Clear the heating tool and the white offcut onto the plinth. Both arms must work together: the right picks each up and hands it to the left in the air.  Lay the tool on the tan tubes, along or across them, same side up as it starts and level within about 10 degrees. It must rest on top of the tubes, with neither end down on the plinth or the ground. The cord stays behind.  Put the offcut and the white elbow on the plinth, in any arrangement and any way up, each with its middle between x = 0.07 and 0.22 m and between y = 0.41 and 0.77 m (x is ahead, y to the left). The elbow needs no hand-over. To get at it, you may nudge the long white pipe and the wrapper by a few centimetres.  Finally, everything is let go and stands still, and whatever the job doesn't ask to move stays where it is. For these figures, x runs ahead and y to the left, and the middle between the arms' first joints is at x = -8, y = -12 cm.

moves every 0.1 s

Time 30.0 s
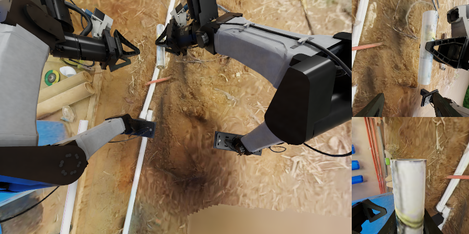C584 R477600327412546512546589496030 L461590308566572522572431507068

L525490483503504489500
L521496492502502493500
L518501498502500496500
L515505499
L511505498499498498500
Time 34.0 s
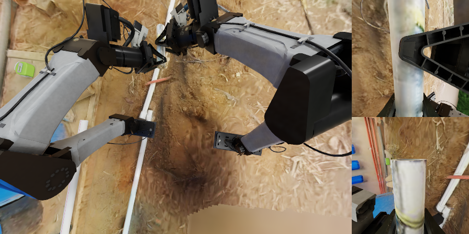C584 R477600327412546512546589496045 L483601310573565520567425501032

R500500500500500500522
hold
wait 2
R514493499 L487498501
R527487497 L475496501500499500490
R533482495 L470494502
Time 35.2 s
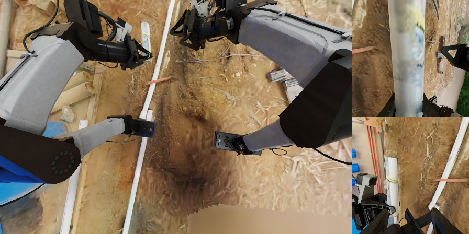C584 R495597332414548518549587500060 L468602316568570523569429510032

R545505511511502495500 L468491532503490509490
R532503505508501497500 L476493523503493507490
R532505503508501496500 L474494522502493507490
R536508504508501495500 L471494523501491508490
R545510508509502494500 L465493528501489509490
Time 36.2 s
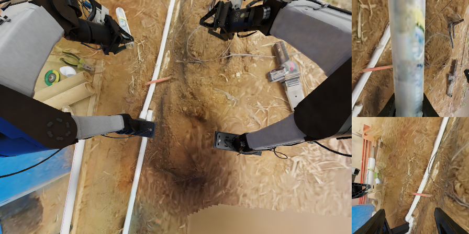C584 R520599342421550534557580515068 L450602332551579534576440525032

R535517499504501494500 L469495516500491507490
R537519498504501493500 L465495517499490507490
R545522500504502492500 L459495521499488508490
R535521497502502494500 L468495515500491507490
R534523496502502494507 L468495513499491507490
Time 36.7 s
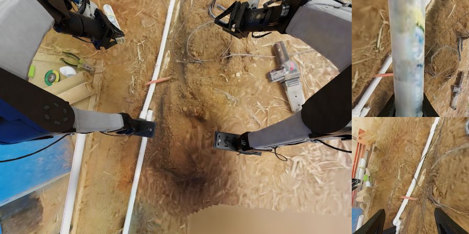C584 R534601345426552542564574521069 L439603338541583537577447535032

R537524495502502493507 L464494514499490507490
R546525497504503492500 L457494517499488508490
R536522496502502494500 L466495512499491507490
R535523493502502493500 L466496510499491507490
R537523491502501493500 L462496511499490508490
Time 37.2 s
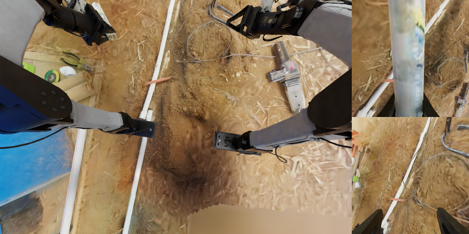C584 R547605346431554548570567525074 L429603343531587539577453543032

R546524491503503492500 L455496512498488508490
R535522491501502493500 L464496509498490507490
R533522489500501493507 L464496507498490507490
R536523487501501493507 L461496507498490507490
R545524487502502492500 L453496508498488508490
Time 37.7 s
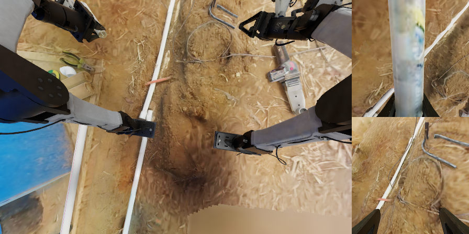C584 R562608345437556554576559527081 L417604347521590539575459553032

R534521487501502494500 L463496505498491507490
R531521485500501493500 L463497503498491507490
R533522483500501493500 L460496503498490507490
R542524481501502492500 L453497504498488508490
R533522483499502494500 L462497502498490507490
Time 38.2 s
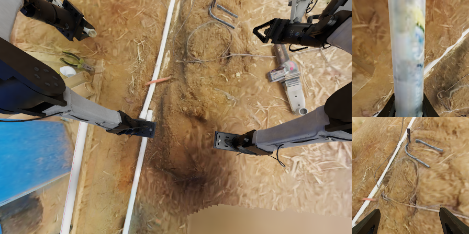C584 R575611343444558559582550528081 L406605349513591539572464560032

R530523480499501494508 L463497500497490507490
R531523479499501493508 L459496500497490507490
R539525476500502492500 L452497500497488508490
R529523479499502495500 L461497498497490507490
R527522477498501494500 L462498496497490507490
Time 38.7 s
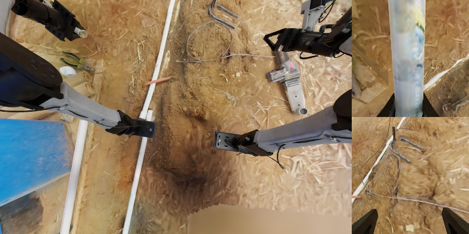C584 R589615339452560564587540528088 L393607350502593536567472569032

R529522475499500494500 L460497496497490507490
R537523472500501492500 L452498495496488508490
R528521476499501495500 L461497494497490507490
R524521474498501495500 L462498493497490507490
R525521472498500494500 L459497493497490507490
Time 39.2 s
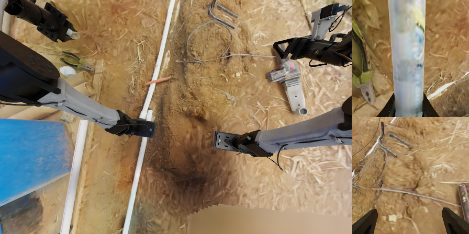C584 R600618334458562567591531528088 L383608349495594533562477575032

R532523467499501493500 L452498492496488508490
R524521473498501495500 L461498491496490507490
R521522471498501495500 L462498489496490507490
R522521469498500494500 L460497488496490507490
R529523464498501493500 L453498486495488508490
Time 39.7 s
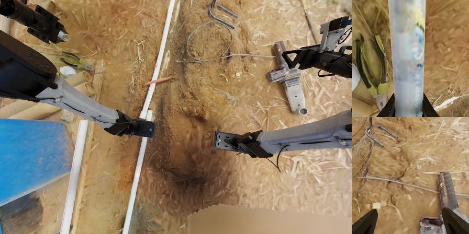C584 R614622326467564569594519527088 L369609348485595528554484582031

R521520470498501495500 L462498487496490506490
R517521469498500496500 L463499485496490506490
R517521466498500495500 L461498485496490507490
R524523460498501494500 L455498482495488508490
R515520468497500497500 L463499484495490507490
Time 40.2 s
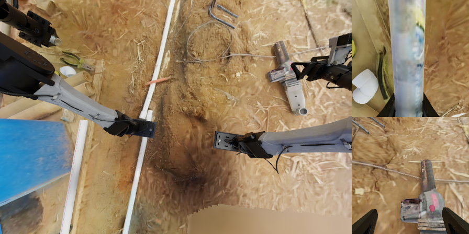C584 R624626317475566571596509525088 L358611345478595523547489587031

R513520468497500496500 L464499482495490506490
R514519465498499495500 L462498481495489507490
R520520459498500494500 L456499478495488508490
R513519466498500497500 L464498480495490506490
R509520466497500496500 L465500479495490506490
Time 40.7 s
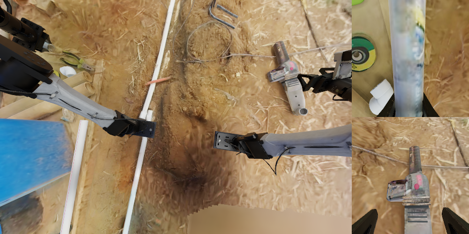C584 R634630306483568572597499524088 L346613339471595515538497592031

R509520465497499496500 L464500479495489506490
R511521462497500496500 L463501477494489506490
R509520466498500497500 L466501477495490505490
R500523480 L475505481495491503490
R494526491 L482507485496492501490
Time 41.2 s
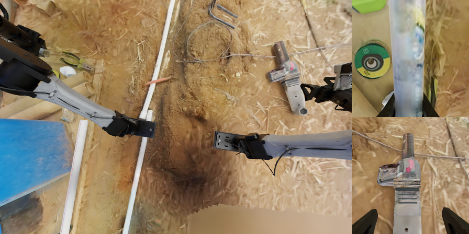C584 R641634297489569572596490524088 L337617335468594509530501595031

R491527496498500503500 L486508488496493500490
R490526496497501504500 L486507489497493500490
R490522496497501504500 L486504489498493500490
R490520497497501505500 L486502488498494501490
R488520498498501505500 L487502489498494501490
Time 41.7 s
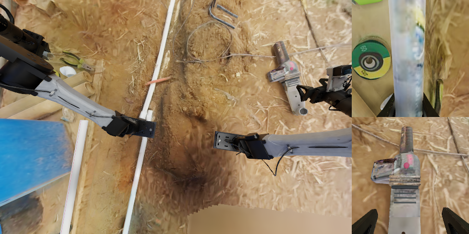C584 R642640298490569572596488525088 L336621334471596506527503596031

R489520498498501505500 L487503489498495501490
R488519497498501506500 L487504489498495500490
R487517496497501506500 L488502489498495500490
R488514496497501506500 L488499490498495501490
R488511496498501505500 L490496492499496502490
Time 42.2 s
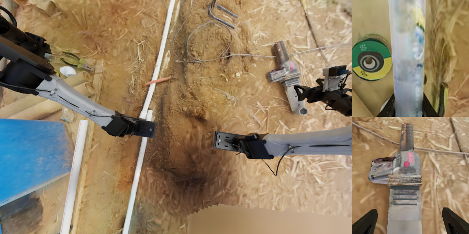C584 R642642299490569571596488525088 L336623333473596504525503597031

R489511495498501505500 L490495493499497502490
R489511495498502505500 L490496492499497502490
R488511495498502506500 L490495492499497502490
R488511494498501506500 L490496492499497502490
R488511494498501506500 L490496492499497502490
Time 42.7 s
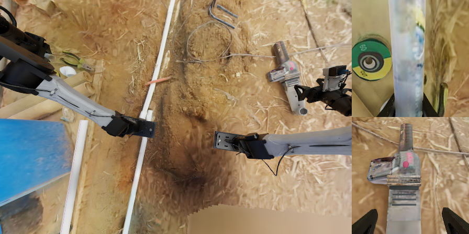C584 R642642299491569572596487524088 L335623333473596504524503597031

R488511495498501506500 L490496492499497502490
R488510495498501506500 L490496492499497502490
R488510495498501506500 L490496492499497502490
R488510495498501506500 L491496493499497502490
R488510495498501506500 L494498494
R488510494498501506500 L498500497
R489509495498501505500 L499501498
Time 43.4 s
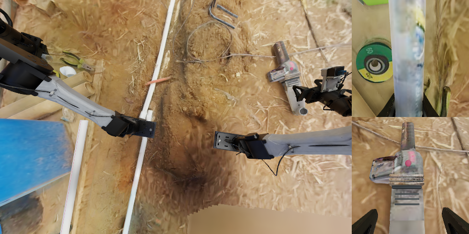C584 R641643298490570571596490524088 L333622331471596503522503597031

R492506497498500503500
R494504497
R495504498
R495504498
R495504498
R495504498
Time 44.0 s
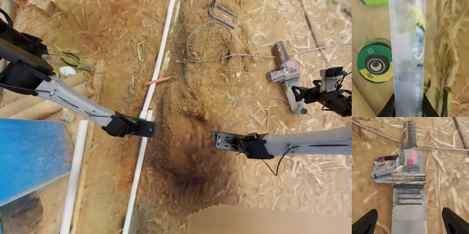C584 R640644298489570571597491524088 L333622331471596503522504598031

R495503498
R495504497
R496503498
R496503498
R496503498
R496503498
R496503498
R496503498
R497503498
R498502498
R499501499
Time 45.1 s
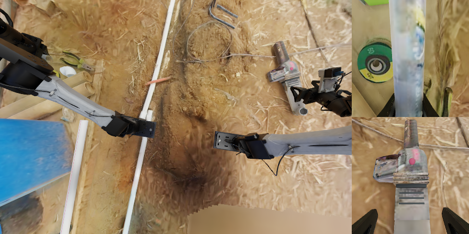C584 R639644298488570570597492524088 L333622331471596502522504598031

hold
R500513506498501500500 L498512498499500497490
R501524511497502499500 L496523495499500495490
R501523510497502499500 L496522495499500496490
R500523508496503500500 L498521496500501496490
R504519508497503499500 L499515500501501496490
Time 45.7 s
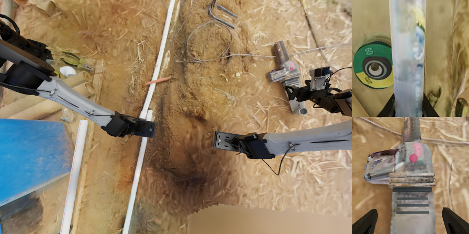C584 R639652301490572568597491524088 L331629329474597499520506598031

R504519509497503499500 L501516501501502496490
R504516507497503499500 L501518501501502496490
R506511507498503499500 L501514501501502496490
R507507506 L501510501501502497490
R507506506 L501510502501502497490
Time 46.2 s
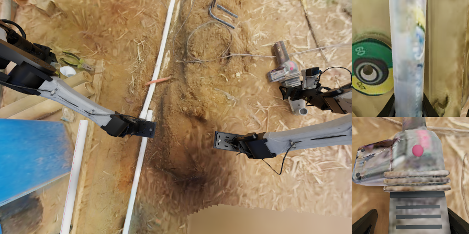C584 R638659303490575565597493522088 L331634328478598498519506598031

R509505508 L500508502501502498490
R510504509501501497500 L500507503502502498490
R510503509502500497500 L499506503502502498490
R510500508502500497500 L499505503502502498490
R510497507502500497500 L499503503502502499490
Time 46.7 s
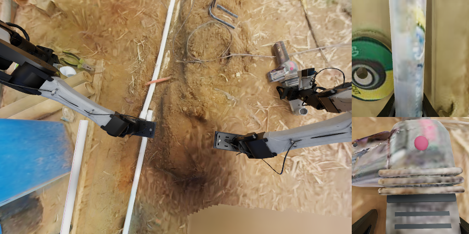C584 R638663304490576565597494522088 L331637328480598498519506598031

R510495507502501497500 L500501503
R510494507502501497500 L500499503
R510494506502500497500 L500499503
R509495505502500497500 L500499503
R510495505502500497500 L500499503
R510495505502500497500 L500499503
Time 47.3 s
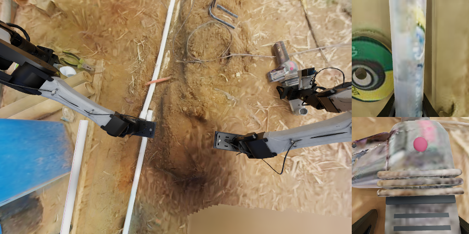C584 R638663305490575565597493522088 L331638328480598498520506598031

R510495505502500497500 L500500503
R510494506502500497500
R510494506502500497500
R508495504
R507496504
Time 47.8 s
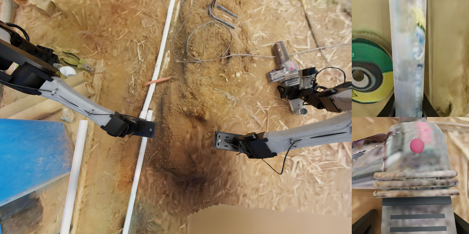C584 R639663305491575565597493522088 L331638328481598500521504598031

R506496504
R506496504
R507496504
R506496504
R506496504
R506496504
R506496503
R506496503
R506496503
R506496503
R505497503
R504497502
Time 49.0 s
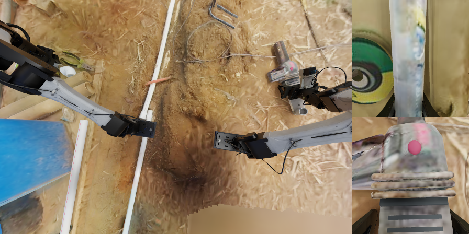C584 R639662305492575566597492522088 L331638328481598500521504598031

R504497502
R504497502
R504497502 L500498500
R504497502
R504497502
R504497502 L499498500
R504497502 L499498500
R503498502 L499498500
R502499501 L499498500
L499498500
L499498500
L499498500
L499498501
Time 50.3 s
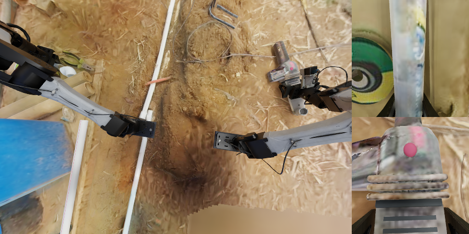C584 R640662306492575566597491522088 L331638328481598500521504598031

R500500500500500500460 L499498501500500500514
R500500500500500500460 L499498501500500500511
R500500500500500500460 L499498501500500500509
R500500500500500500460 L499498501
R500500500500500500460 L499498501
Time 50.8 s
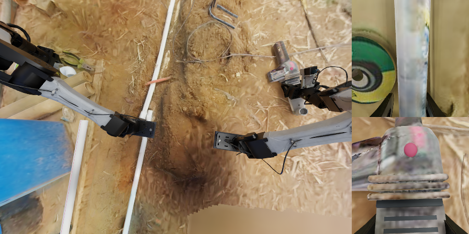C584 R640662306492575566597491522066 L332638328481598499521505598042

R500500500500500500460 L499498501
R503484508505499499490 L501482503501500504500
R506469515511497498490 L503466504502501508500
R507456519514496497490 L507451507503501511500
R508443524518494496490 L508439509503502513500
R508444524517494496490 L517444515503506510500
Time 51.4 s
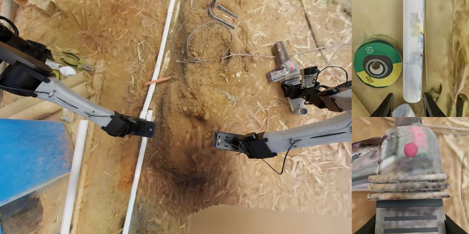C584 R640662306492575566597491522066 L332625329473596503522503598042

R508444523517494496490 L527456520502511506500
R508444523517495496490 L528473517501511502500
R508444523517495496490 L533480517500514500506
R508444523517495496490 L537481517500516498506
R508444523517495496490 L536481517501516498500
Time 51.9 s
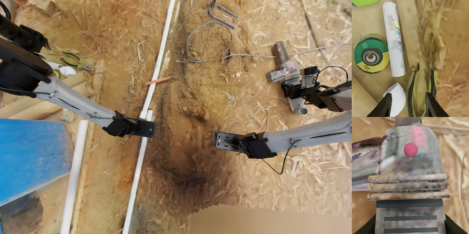C584 R640662306492575566597491522066 L341616334471595508534502594047

R508444523517495496490 L539478520502518498500
R508444523517495496490 L542477519503519497500
R508445523517495496490 L539480516502518497500
R507446523517494496490 L542479516503519497508
R505450522516494497490 L544480515503520497508
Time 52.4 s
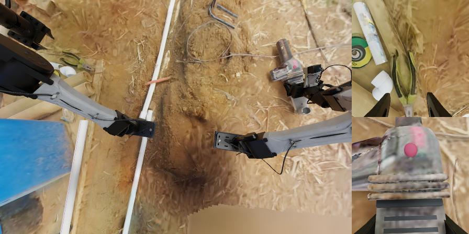C584 R642659307494573568597488522066 L356608341477596517555498584053

R502456519515494498490 L541482513502518497500
R500460517514495499490 L543481513503519497500
R499461516514495499490 L545481511503519497500
R499461516514495499490 L542483509502517497500
R496458513511495500490 L544481509503519497507
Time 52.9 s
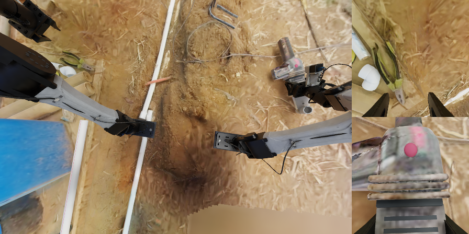C584 R642658308494573568597488521066 L369602344483596523570495572055

R493455509509496501490 L545481508503520497507
R494453508508497501490 L542484506503518497500
R498445510510496499490 L544483506504519498500
R497440511511496499490 L547483504503520497500
R498442513512496498490 L542485503503518498500
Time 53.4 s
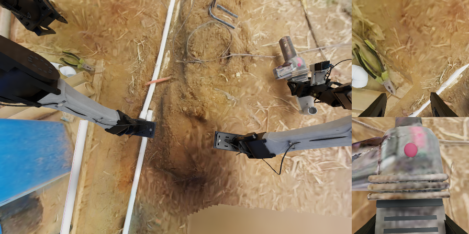C584 R640651306491575565597493521066 L384595346492595530584491553061

R490443509513492497490 L544484502504519498508
R479444502513487499490 L546484500504519497508
R475451501513486499490 L542486500503517497500
R470451500515484499490 L542486499503518497500
R464451497516483500490 L543487497503519497500
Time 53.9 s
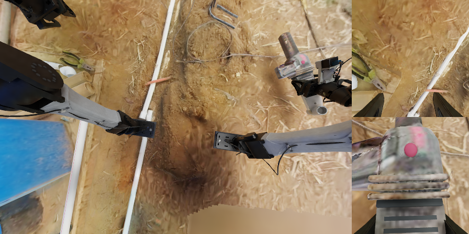C584 R636642304487576564595492529066 L397589346499594534592488536068

R461453494515483502490 L542488496503518497500
R460452495517482502490 L543487495504518497508
R460452495517482502490 L542487493504518497508
R457451494517482502490 L543487492504518497500
R467459499518486502490 L532491495503514497500
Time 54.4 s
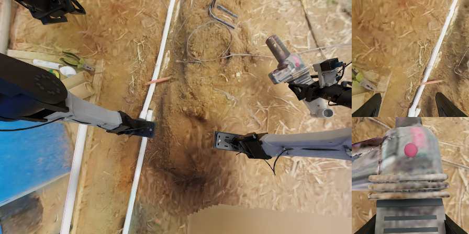C584 R623632297472575560589496546066 L410584344508592537598485516076

R466460501518487503490 L532492494503514497500
R460461500516487505490 L534493492502515497500
R451457498515485506490 L540491489503517497500
R461462503516488505490 L533491492503514497500
R460463506516488505490 L532490491503514497507
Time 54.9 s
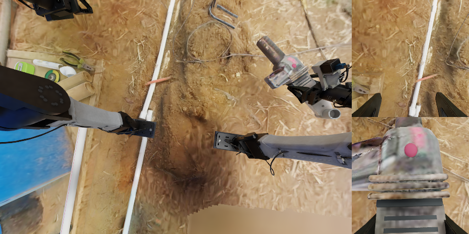C584 R613622292464574557580493560066 L421580341516591539599483498078

R453464507514487508490 L533492489503515497507
R445462505513486510490 L538492487503517497500
R455468507514489508490 L532493490503514497500
R456469507514490509490 L531492489503514497500
R452469506511489511490 L533493487503515497500
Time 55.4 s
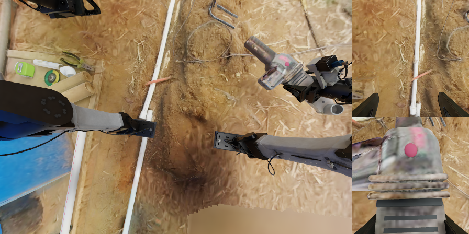C584 R601614291455573552570492571066 L431577337523589540597483482082

R443467506510487512490 L537492484503517496500
R454471508511490511490 L530493487503514497500
R456472507511491511490 L529493487504514496508
R452472506509491513490 L531494484503515496508
R444469506508489514490 L536493482504517496500
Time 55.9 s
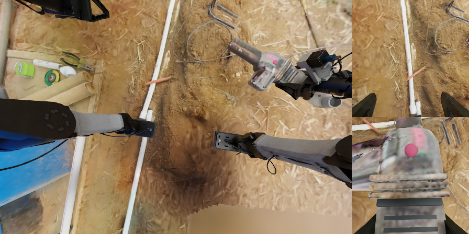C584 R587608291446572544557492582066 L440574332531587539592482466089

R453473505508492514490 L530493486503514497500
R454473505507492514490 L529493485503514496500
R452473505506491515490 L529495483503514496500
R444470505505489516490 L533494479504516496500
R455472506506493515490 L528494483503514496500
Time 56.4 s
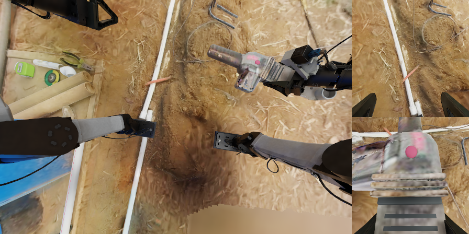C584 R573602291438571533542494591066 L449570325538584539586483451090

R457470507506494515490 L527494482503514496500
R454469506505493516490 L528496481503515496500
R447466506504490517490 L531495477503517496500
R457467506505493516490 L526495481503514496500
R458465507505494516490 L525495481504514496500
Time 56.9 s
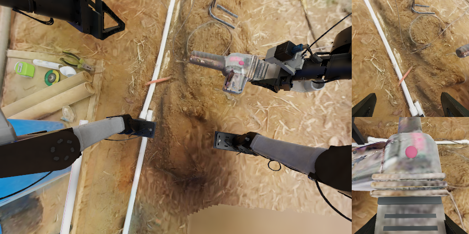C584 R560598291432570523528496596066 L456568319545581537577485438090

R454465507503493517490 L526496479503515496500
R446463505502491517490 L529495476504517495500
R456467503502494518490 L524496481503513495500
R456467502501494517490 L523496479503514495500
R452466502499491516490 L525496476503515495500
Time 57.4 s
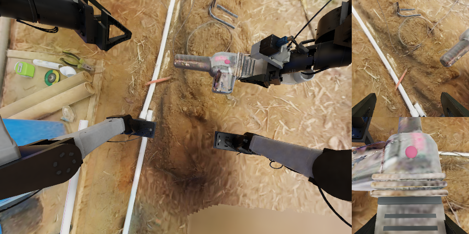C584 R547594292429569512514497599066 L463566312552578534567487427090

R446465502499488515490 L527495472504517495500
R443468501497487515490 L528494470505519495500
R445473501494488514490 L527494468505519494500
R448477501492489513490 L525496470504518494500
R449480501491489512490 L526495466505520494500
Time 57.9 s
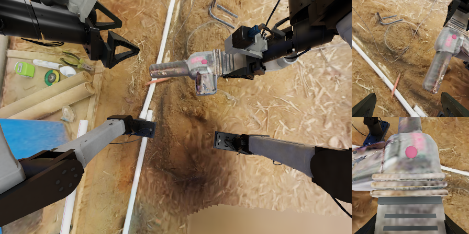C584 R530587292429570496492498600066 L470563300561574529550492414090

R451481500491489511490 L527495463506521493500
R461483500492492511490 L522496470505518494500
R468484499493494511490 L519496472504516494500
R473484500493495511490 L517497475503515494500
R473484500493495511490 L517498474502515494500
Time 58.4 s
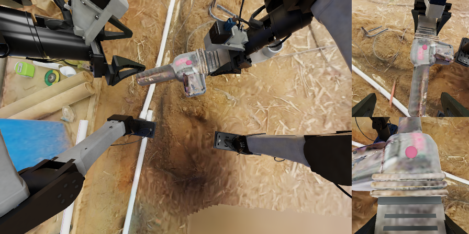C584 R520585293432571485480501598066 L476561290569569523533498406090

R474485499493496511490 L515498477502513495500
R478486498494498511490 L512499483501510496500
R483487497494499512490 L509500489499507496500
R485487497494500512490 L507501493498505497500
R486487497494500512490 L507501494497504497500
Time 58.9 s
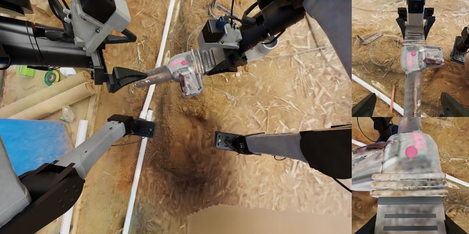C584 R518585293433572483478502597066 L478560286572566521527502404090

R486487497494500512490 L506502494497504497500
R486487497494500513490 L506502494497504497500
R485486497494500513490 L506502494497504498500
R488489498494500511490 L506501494497503498500
R491491499495500509490 L506501494497503498500
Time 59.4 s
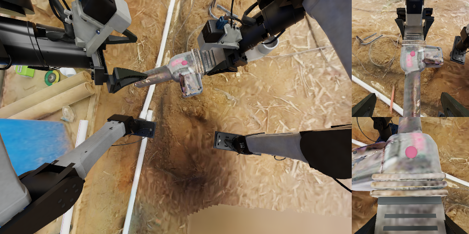C584 R518585293433573483478502598066 L478560285572566520526502403090

R493493499495500508490 L505501495497503498500
R494494500495501507490 L505501496497503498500
R495495500495501506490 L505501495497503498500
R495495500495501506490 L505501495497503498500
R493494500495501508490 L505501495497503498500
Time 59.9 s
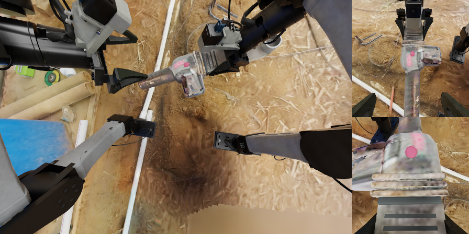C584 R520587293438577484478502598066 L478561285572566520525502403090

R491492499495501509490 L505500495498503498500
R489491499495501511490 L505500495498503497500
R489490499495501511490 L505500495498503497500
R488490498494500511490 L505501496497503498500
R488490499495500511490 L505501496497503498500
R488490499495500511490 L505501496497502498500
R488490498495501512490 L505500495498502498500
R488490499495501512490 L505500495498502498500
R488490498495501512490 L505501496497503498500
R488490498494500512490 L505501497497503498500
R488490498494500512490 L505501496497502498500
R488489499495500512490 L505500495498502498500
R488489499495500512490 L505500496498502498500
R488489498495500512490 L505501496497502498500
R488489498495500512490 L505501497497502498500
R488489498495500512490 L505501497497502498500
R488489498495500512490 L505501496497502498500
R488489498495500512490 L505501496497502498500
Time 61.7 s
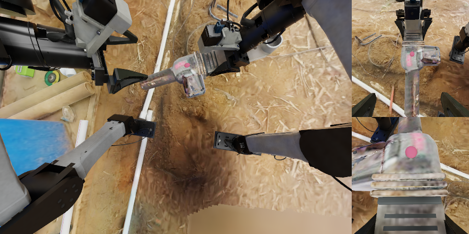C584 R520588293439577483478504597066 L478560285572566520525502403090

R488489499496501512490 L505501496497502498500
R489489500497501511490 L505501497497502498500
R490489499498501510490 L505501496497502498500
R491490499498501509490 L504501497498502498500
R492491499498501509490 L504501497498502498500
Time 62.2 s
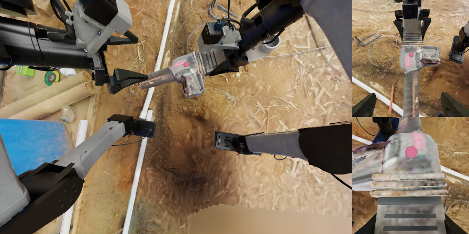C584 R520587293437575482478505597066 L478561285572566519525502403090

R492491499498501508490 L504501497498502498500
R492491499498500508490 L504501497498502498500
R492491499498500508490 L504501497498502498500
R492491499498500508490 L503500498498501498500
R492491499498501508490 L502500498
R492492499498501508490
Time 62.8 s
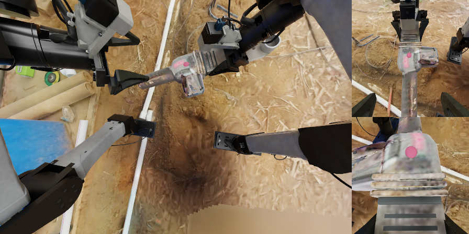C584 R520587293437575482478505597066 L479561284574565518523500403090

R492492499498501508490
R492492499498501508490
R492492499498501508490
R492492499498501508490
R492492499498501508490
R494494499499500506490
